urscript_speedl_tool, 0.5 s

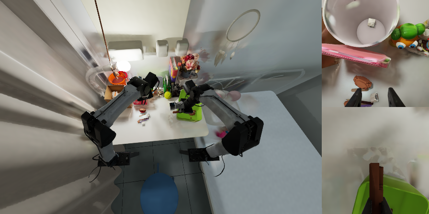R 148 605 243, -29 95 -9, -12 6 99, 13. L -111 569 343, -17 91 37, 95 5 32, 36. Camera 730, 2 91 42, 100 -2 0

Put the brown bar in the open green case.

speedl(in_tool([-0.095, -0.018, -0.034, 0.01, 0.07, 0.18]), a=5) # right
rq_move(255) # right
speedl(in_tool([-0.108, -0.014, 0.032, 0.06, -0.12, -0.16]), a=5) # left
rq_move(156) # left
